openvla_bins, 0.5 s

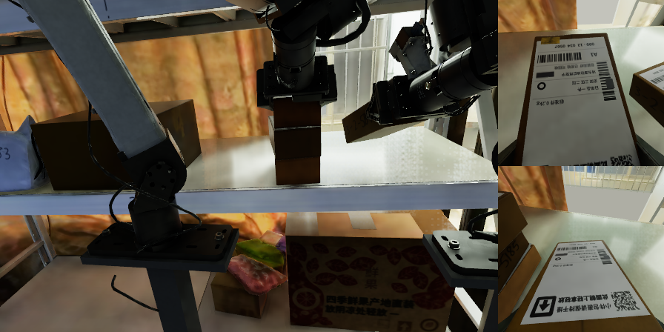R 262 -101 521, -11 10 99, 99 -12 12, 82. L 88 -117 534, 17 31 94, 99 -4 -17, 83. Camera 236, -9 -93 -35

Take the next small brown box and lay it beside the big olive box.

128 128 128 128 128 128 112 124 99 120 134 130 117 118
